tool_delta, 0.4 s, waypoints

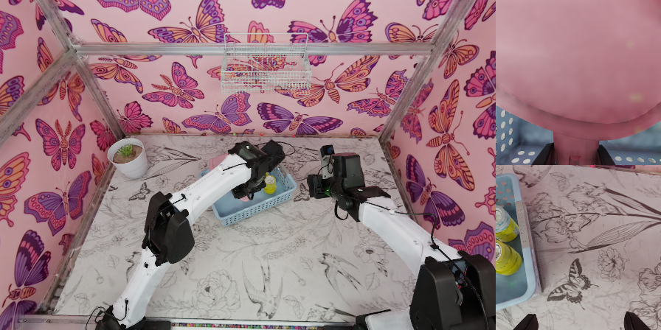R 220 665 460, -12 70 71, 99 1 17, 65. L -25 699 450, -20 92 33, 90 4 44, 32. Camera 815, -1 79 62, 100 1 0

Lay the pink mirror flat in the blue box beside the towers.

R500500500500500500501 L479504546497474498468
